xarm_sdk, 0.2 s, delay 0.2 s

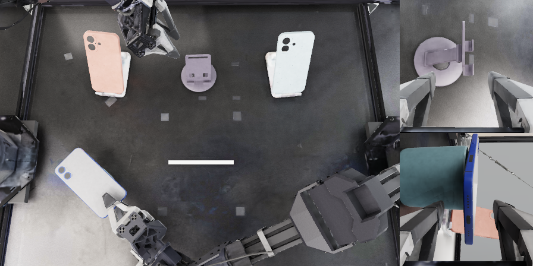R -92 178 77, 67 74 -5, 2 5 100, 45. L 223 53 141, -23 -66 -71, -95 -2 32, 49. Camera -160 -7 805, 28 1 -96, 0 -100 -1
right.set_servo_cartesian([-91.5, 177.6, 76.6, 93.0, 0.8, 137.6])
right.set_gripper_position(641)
left.set_servo_cartesian([222.8, 52.9, 140.9, 155.6, -38.3, -73.3])
left.set_gripper_position(700)

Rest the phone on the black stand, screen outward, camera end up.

right.set_servo_cartesian([-91.8, 178.0, 77.5, 92.9, 0.8, 137.6])
right.set_gripper_position(3)
left.set_servo_cartesian([222.8, 52.8, 140.9, 155.6, -38.3, -73.4])
left.set_gripper_position(709)
